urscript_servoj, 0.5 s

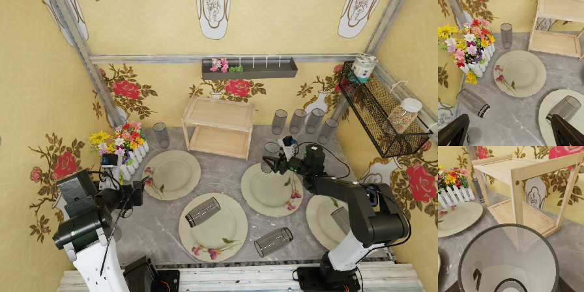R joints 6 96 45 33 -41 -5, 426 -152 160, 65 72 -24, 72 -68 -11, 64. L joints 28 46 74 -70 25 19, 205 336 321, 79 -3 -61, -4 -100 1, 91. Camera -125 61 887, 64 0 -77, -2 -100 -1
servoj([0.1120, 1.6700, 0.7810, 0.5772, -0.7153, -0.0953]) # right
rq_move(74) # right
servoj([0.4971, 0.8060, 1.2849, -1.2143, 0.4319, 0.3365]) # left
rq_move(0) # left

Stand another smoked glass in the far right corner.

servoj([0.0329, 1.7592, 0.8743, 0.5668, -0.6001, -0.0817]) # right
rq_move(190) # right
